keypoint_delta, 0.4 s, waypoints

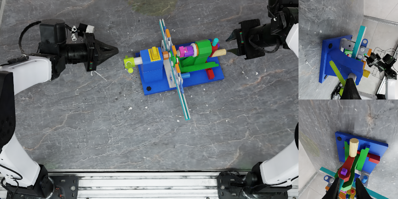R 253 678 403, -40 87 30, 21 40 -89, 27. L -101 707 396, 90 34 27, 25 -92 31, 0. Camera 815, 1 95 32, 100 -1 0

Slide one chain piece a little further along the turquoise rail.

R455464446512494513508490543 L500500500500500500500500500
